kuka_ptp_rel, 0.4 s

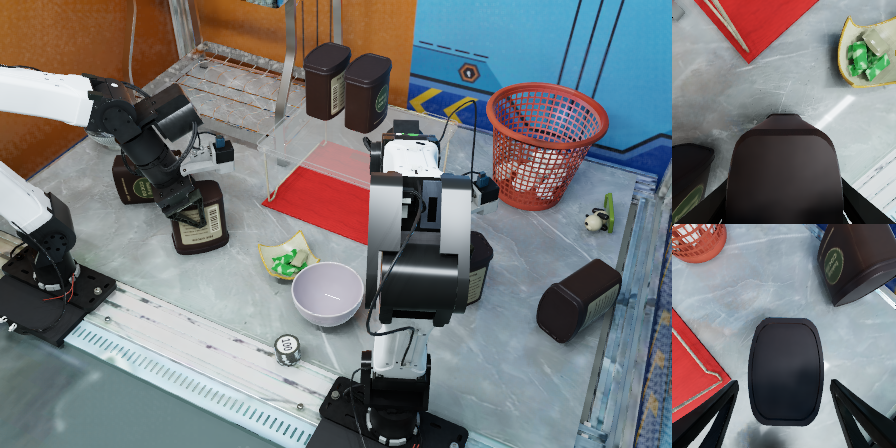R joints 22 73 49 -53 27 63, 253 -283 108, 35 -35 -87, -69 -72 2, 94. L joints -39 65 40 -43 2 4, 188 148 79, 26 -25 -93, -69 -72 0, 66. Camera -437 -434 807, 66 32 -68, 44 -90 0

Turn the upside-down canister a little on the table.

R: PTP_REL {A1 -0.17, A2 -4.42, A3 12.12, A4 -10.90, A5 -6.28, A6 -12.19}
R: GRIP(95.0)
L: PTP_REL {A1 2.21, A2 -0.93, A3 8.44, A4 -9.55, A5 5.18, A6 14.46}
L: GRIP(24.5)
